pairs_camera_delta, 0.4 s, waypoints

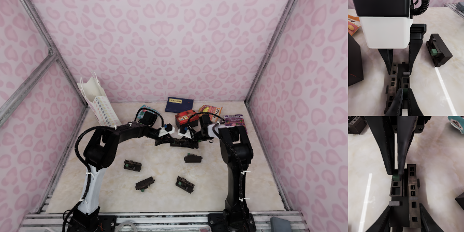R 51 155 997, -78 36 51, 8 -76 65, 41. L -11 140 969, 87 38 32, -8 75 -65, 10. Camera 880, -1 -65 -76

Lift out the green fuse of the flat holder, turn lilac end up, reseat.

R: position x=+0 y=-1 z=-1 rotation rx=-0.2 ry=+0.6 rz=+0.1 grip=+10 | L: position x=-1 y=+0 z=-2 rotation rx=-0.2 ry=-0.5 rz=+0.5 grip=+22
